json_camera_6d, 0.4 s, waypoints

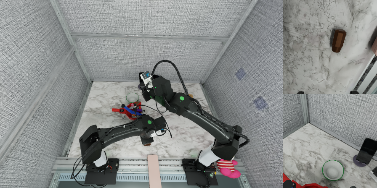R 12 -42 662, -52 -38 77, 81 -51 30, 23. L 23 277 736, -2 56 83, 29 80 -53, 48. Camera 882, 2 -62 -79
{"right": {"position": [0.012, -0.042, 0.662], "rotation": [-0.276, -0.777, -0.566, 0.809, -0.506, 0.300], "gripper": 0.023}, "left": {"position": [0.023, 0.277, 0.736], "rotation": [0.958, -0.228, 0.176, 0.288, 0.799, -0.528], "gripper": 0.048}}

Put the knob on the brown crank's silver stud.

{"right": {"position": [0.012, -0.042, 0.659], "rotation": [-0.270, -0.775, -0.572, 0.809, -0.505, 0.302], "gripper": 0.024}, "left": {"position": [0.035, 0.302, 0.753], "rotation": [0.941, 0.070, 0.330, 0.141, 0.807, -0.573], "gripper": 0.048}}
